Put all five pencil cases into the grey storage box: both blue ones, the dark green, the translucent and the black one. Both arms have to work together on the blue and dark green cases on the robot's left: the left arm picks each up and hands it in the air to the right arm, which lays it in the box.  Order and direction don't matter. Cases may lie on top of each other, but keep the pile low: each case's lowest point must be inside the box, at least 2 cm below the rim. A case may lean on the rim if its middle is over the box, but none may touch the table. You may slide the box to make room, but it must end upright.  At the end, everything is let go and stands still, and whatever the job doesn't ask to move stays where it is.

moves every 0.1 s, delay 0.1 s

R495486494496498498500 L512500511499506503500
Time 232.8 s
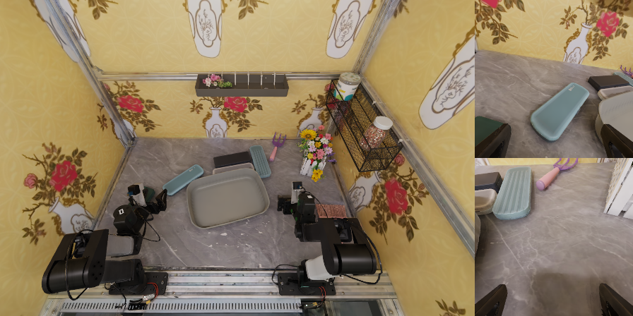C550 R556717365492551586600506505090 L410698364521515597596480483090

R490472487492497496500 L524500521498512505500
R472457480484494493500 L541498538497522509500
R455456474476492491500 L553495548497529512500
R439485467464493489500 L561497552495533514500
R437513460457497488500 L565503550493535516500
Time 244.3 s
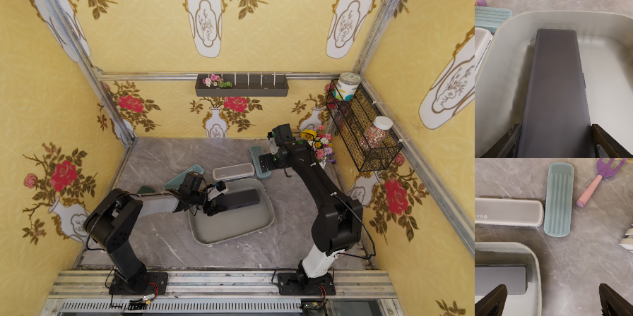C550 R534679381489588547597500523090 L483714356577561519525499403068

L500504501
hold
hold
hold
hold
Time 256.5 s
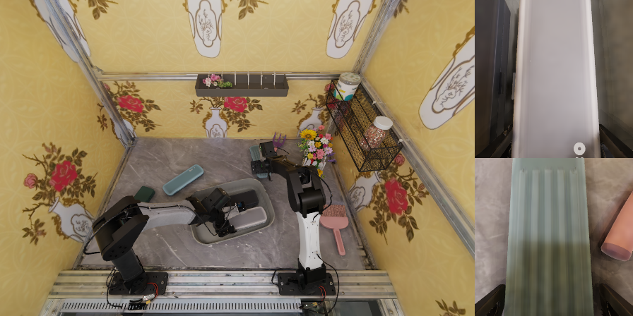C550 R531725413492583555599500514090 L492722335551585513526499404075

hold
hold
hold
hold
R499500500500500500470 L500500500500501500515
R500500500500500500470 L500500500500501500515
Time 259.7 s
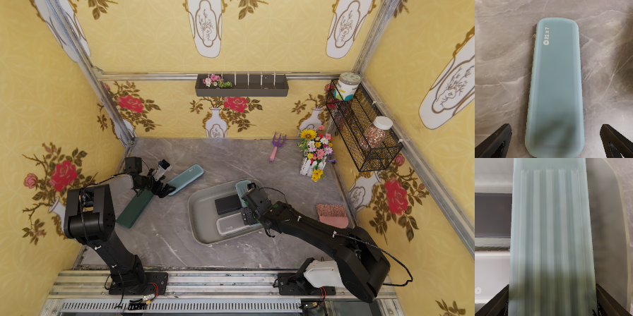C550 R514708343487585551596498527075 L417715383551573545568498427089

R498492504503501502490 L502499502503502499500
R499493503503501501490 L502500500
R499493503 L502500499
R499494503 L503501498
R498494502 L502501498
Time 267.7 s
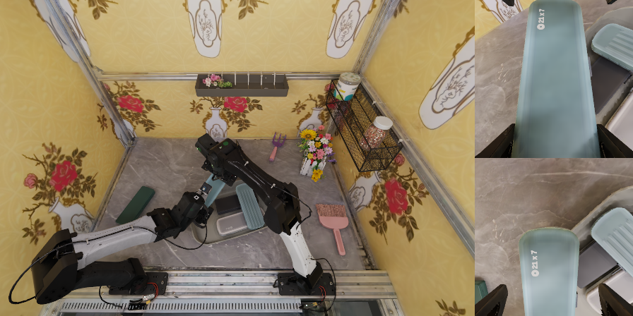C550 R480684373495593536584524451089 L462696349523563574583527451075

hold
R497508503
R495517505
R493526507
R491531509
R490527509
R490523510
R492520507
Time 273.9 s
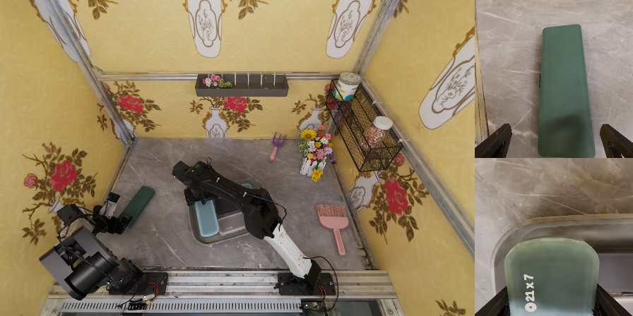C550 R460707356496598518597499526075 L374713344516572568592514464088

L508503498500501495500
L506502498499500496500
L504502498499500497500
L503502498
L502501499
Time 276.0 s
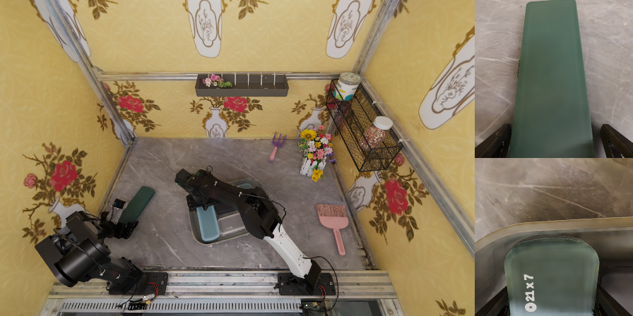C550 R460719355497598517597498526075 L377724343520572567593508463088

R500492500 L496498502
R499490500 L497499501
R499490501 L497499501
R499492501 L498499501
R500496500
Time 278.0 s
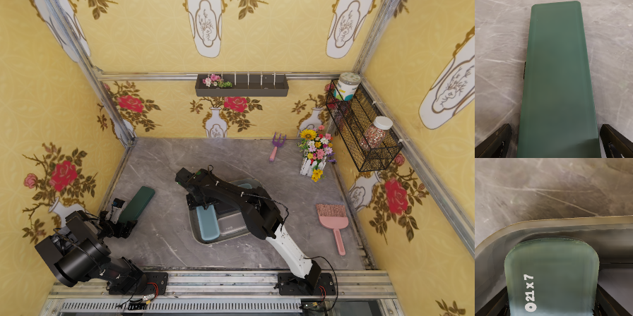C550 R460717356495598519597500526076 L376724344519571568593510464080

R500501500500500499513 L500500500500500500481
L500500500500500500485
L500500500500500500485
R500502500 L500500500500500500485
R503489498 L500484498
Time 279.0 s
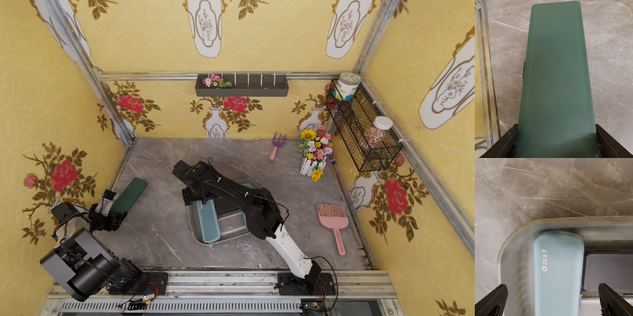C550 R459702356493598521597502526089 L372705345514569571593516466069

R539447512501530505500 L580479494499505497490
R542456518502536507500 L587497497499504497490
R540460522504539509500 L583510498499500498490
R536459524506540511500 L574510502500496500490
R532460525507539512500 L565504509503493502490
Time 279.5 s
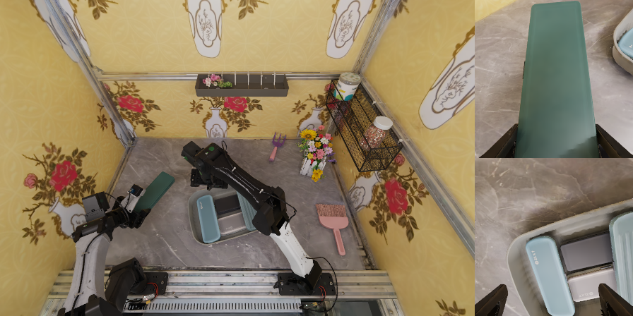C550 R471686362493597525599509491089 L407695343525568569584520450069

R530462526508539512500 L559499515506489503490
R523481522507532510500 L556497519508487504490
R516499519506525508500 L556496522510486504490
R507510513504516505500 L556491525513486503490
R499508513505510505500 L559481529516487501490
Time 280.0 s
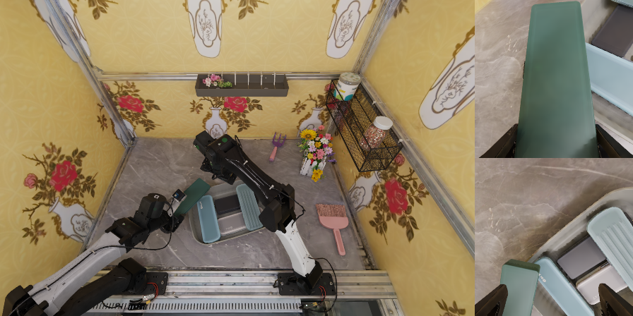C550 R480682370496595530588518456089 L440701341525573564576526440069

R496498511506506505500 L555472530518488498490
R499494509506504504500 L551469528518490496490
R501490506505503503500 L535474522515491495490
R502489505505503502500 L522480517512492496490
R503488504504503502500 L509484513509493496490
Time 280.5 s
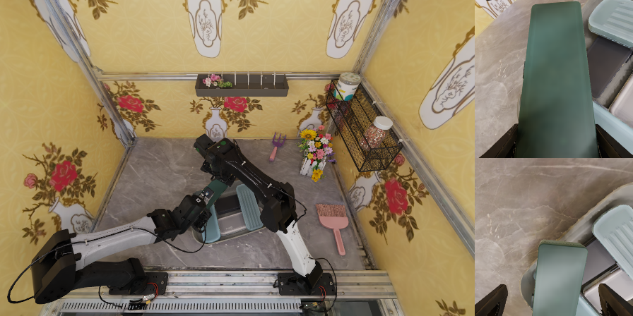C550 R479686372495595532586520452089 L461699346519567571576535446069

R503488504504503502500 L504485511508495497490
R503489503504502502500 L502486509507496497490
R503490502503502502500 L502487508506497497490
R502495501 L503488508506497497490
L503488507505497497490
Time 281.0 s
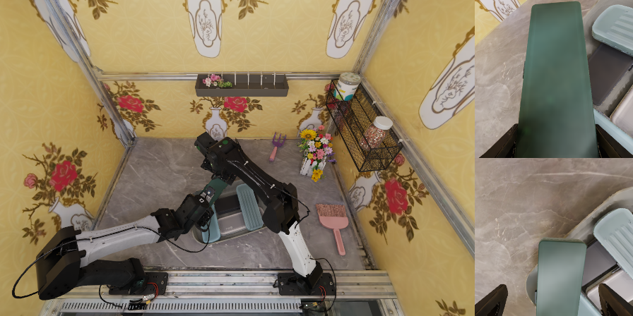C550 R479682373494593536584524451089 L462698347518565574578537449069

R500505500 L503489506505497497490
R500506500 L502493504503498498490
R500506500 L501497502
R500505500
R500504500
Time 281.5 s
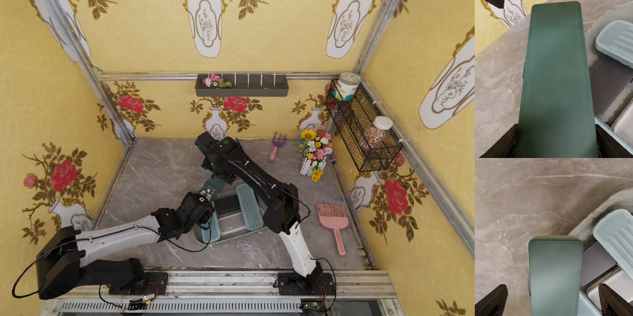C550 R480682373494593536583525451089 L463695349517561577580536453069

R499504500
R499504500
R499503500
R499503500
R498513502
R497522504
R496530506500501499500
R494527509
R492518510503501502500
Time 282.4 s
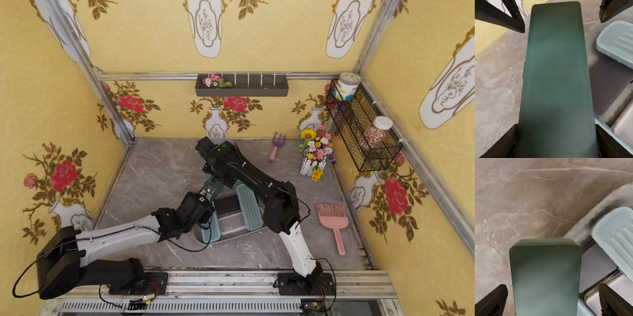C550 R480690373497594534584521450089 L463695349517561577581536453069

R493513510503501502500
R495507508503501502500
R497504505
R499503503
R500501503
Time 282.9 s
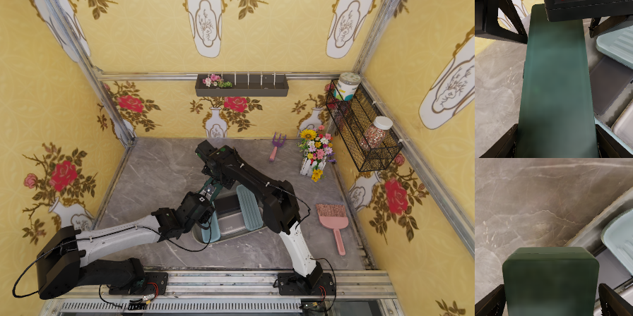C550 R478694375495593535583523450089 L463695349517561577581536453069

hold
hold
hold
hold
hold
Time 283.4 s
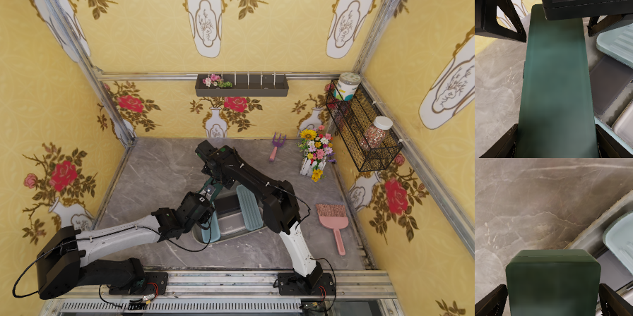C550 R478694375495593536583524450089 L463695349517561577580537453069

R500500500500500500464
R500500500499500500464
R500500500499500500480
R500500500500500500485
R500500500500500500485
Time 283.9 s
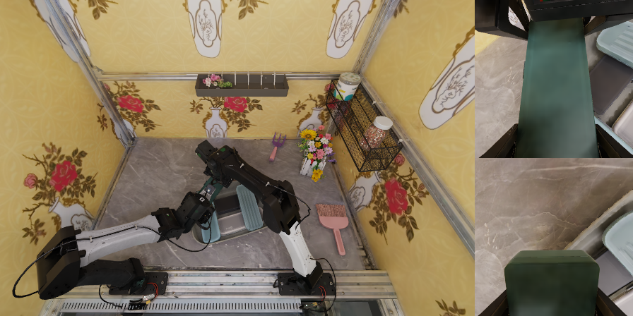C550 R478694375495593536583524450068 L463695349517561577580537453069

R500500500500500500485
L500500500500501500522
L500500500500501500522
L500500500500501500516
hold
hold
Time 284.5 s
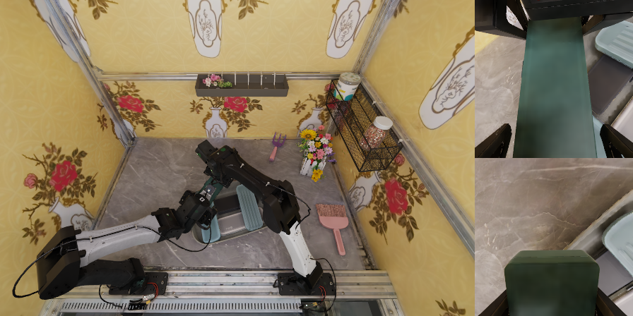C550 R478694376495593536583524450068 L463695349518562577580536453089

hold
L494493487
L489487474
L469479472
L448478477500497502500
R500501496499493498490 L429488500496495503500
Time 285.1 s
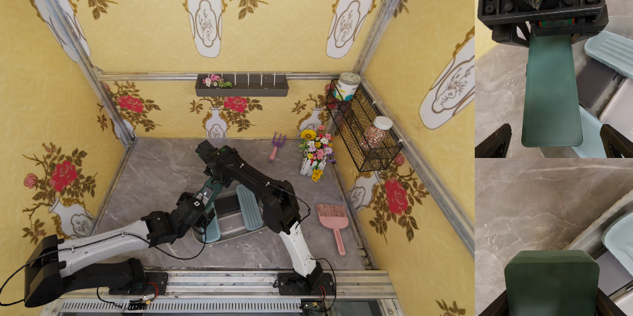C550 R478694376495593536583524450068 L461687343524558578580533451089

R501501492498487496490 L423500516492496504500
R502503486496477493490 L431514527484499498500
R502502481495469491490 L446521527479504490500
R503499478494463491490 L469520521478508484500
R503495476494460491490 L487511517481510480500
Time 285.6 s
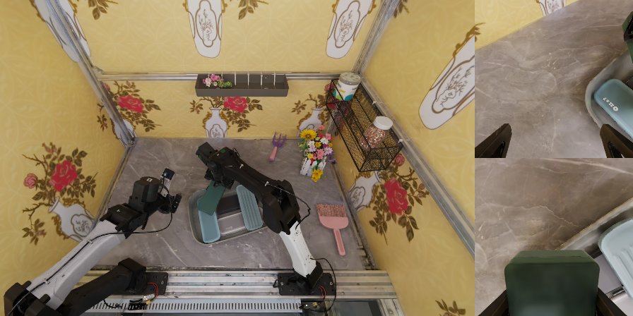C550 R479698373496595532593515465068 L428684356513565575591523465089

R503491474494459491490 L503506509487512483500
R503487474495458492490 L507504503490510486500
R503492474495460493490 L508504497494508491500
R504499475495463493490 L508503495496506495500
R502515480496472496490 L506503495497504497500
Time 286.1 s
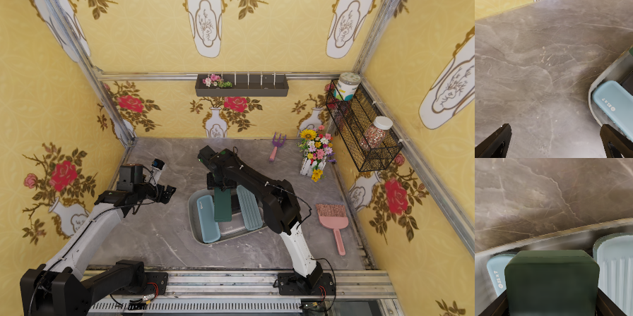C550 R481701367497598522600501508068 L425685361528571564590503457089

R499526485498481499490 L504503496497503498500
R496527490500488502490 L503503497498502499500
R490519496502492506490 L502502497
R486507501504494508490 L501502498
R485501501504496508490 L501502498
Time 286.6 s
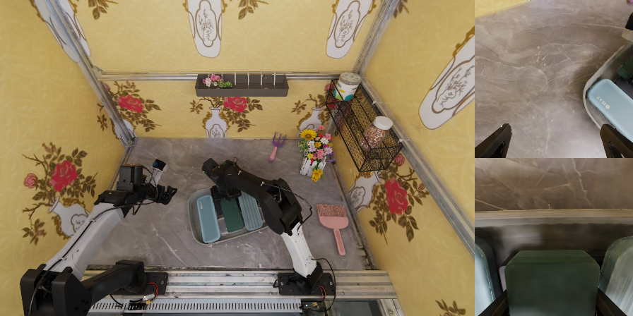C550 R485716362502599515597494525068 L426686360531571563589501455089

R487494500503496507490
R490493497502497505490
R492493495500497504490
R493493494500497504490
R493493494500497503490
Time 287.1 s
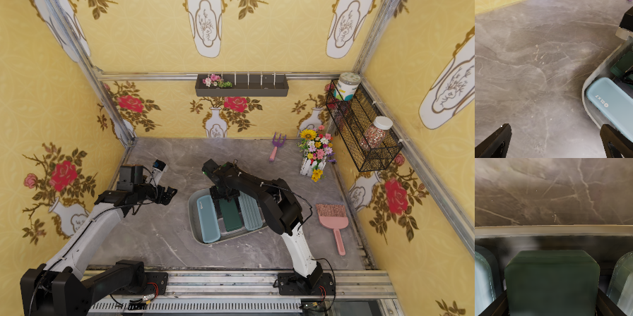C550 R483718364499598518597497526068 L426686360531572562589500455089

R493493494500497503490
R494493494500497503490
R495493495500498503490
R497493497
R499494500
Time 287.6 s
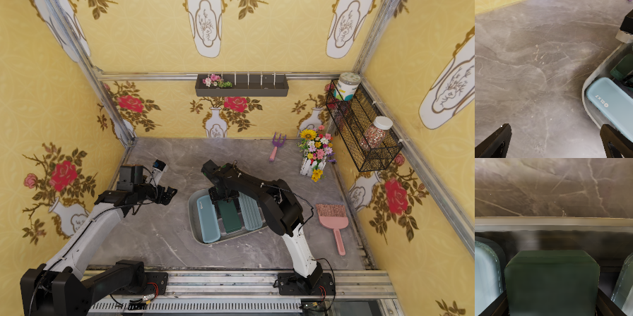C550 R482717362496598517596499528068 L426686360531572562589500455089

R500496502
R500498502
R501499502
R501499502
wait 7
R500499501500500500522
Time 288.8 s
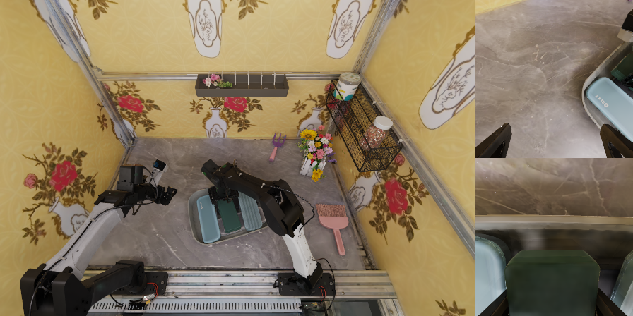C550 R481716362495598517596500529068 L426686360531572562589500455089

R500499501500500500522
R500499501500500500517
hold
hold
hold
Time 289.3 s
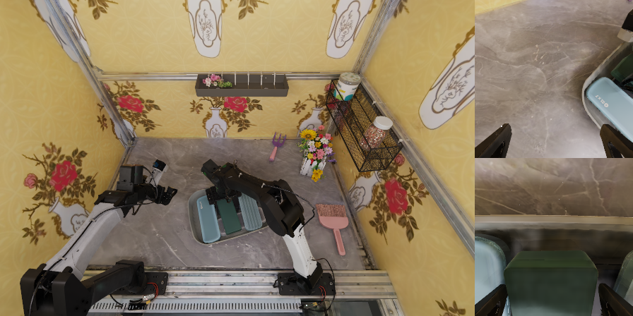C550 R481716362495598518596500529089 L426686360531572562589500455089

R501485500
R502471500
R521458496501500500500
R541453491502501499500
R565466485502502498500
R579484483502503498500
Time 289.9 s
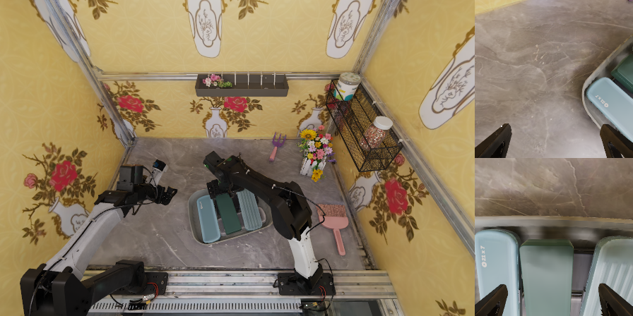C550 R486701362491597523596502529089 L426686360531572562589500455089

R582501483501502497500
R577505487502501498500
R570502491504500500500
R566500491505499501500
R555501491504498501500
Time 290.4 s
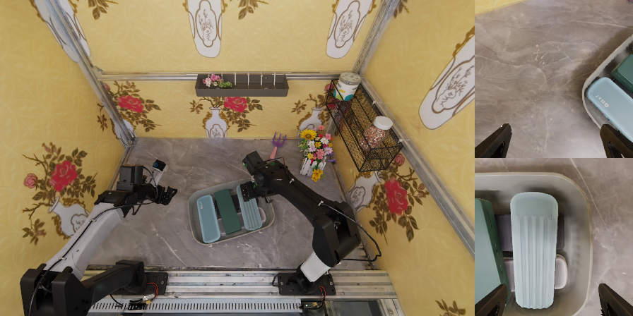C550 R520695354495596527598499521089 L426686360531572562589500455089

R544503492503497501500
R528507495501496501500
R517509496499496501500
R506510498498496501500
R500511498498497501500
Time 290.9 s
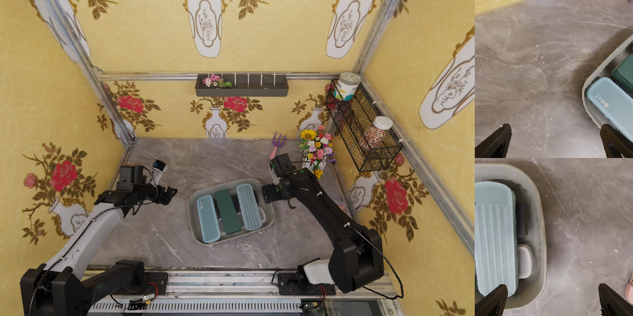C550 R537693352495594533598498521089 L426686360531572562589500455089

R497511498498498502500
R497510498498499502500
R497510498
R498509499
R498508499
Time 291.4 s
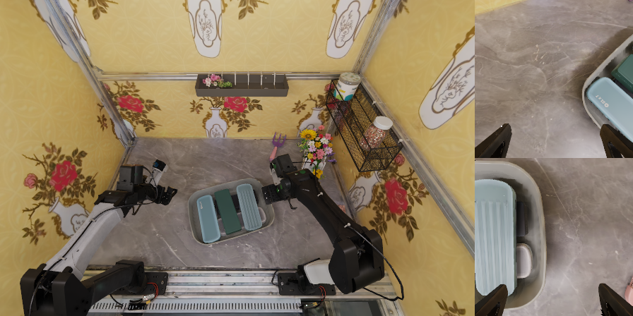C550 R537693351494594533597498522089 L426686360531572562589500455089

R499505500
R499504500
R500504500
R500503500
R500502500
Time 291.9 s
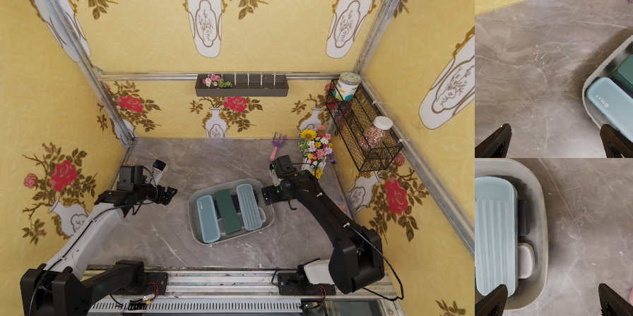C550 R536695351492594532597500523089 L426686360531572562589500455089

R500502500
hold
hold
hold
hold
hold
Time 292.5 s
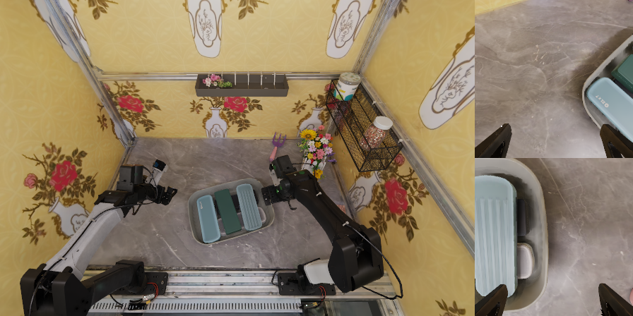C550 R536695351493595532597500523089 L426686360531572562589500455089

hold
hold
hold
hold
hold
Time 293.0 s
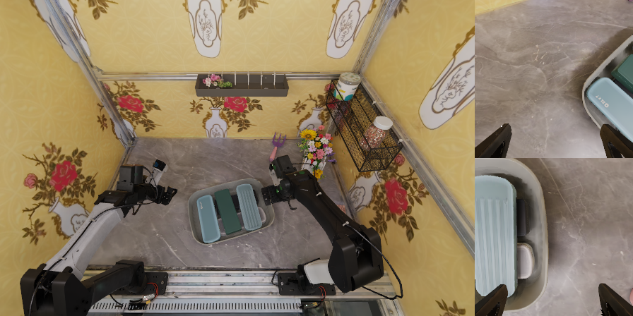C550 R536695351493595532597500523089 L426686360531572562589500455089

hold
hold
hold
hold
hold
